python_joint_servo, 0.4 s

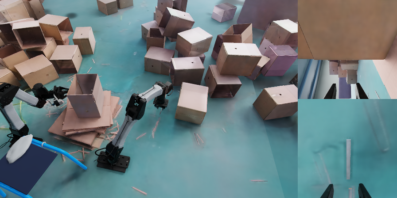R joints -28 139 126 -72 -1 -22, 436 -535 52, 7 -1 -100, -11 -99 0, 35. L joints -5 101 31 70 58 90, 358 131 172, 44 -90 0, 0 0 -100, 28. Camera -362 -605 1079, 64 13 -76, 20 -98 1
right.servo_j([-0.485, 2.429, 2.193, -1.263, -0.025, -0.380])
right.gripper.move(0.035)
left.servo_j([-0.096, 1.758, 0.543, 1.216, 1.019, 1.567])
left.gripper.move(0.028)

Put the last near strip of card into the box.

right.servo_j([-0.488, 2.445, 2.158, -1.216, -0.029, -0.382])
right.gripper.move(0.036)
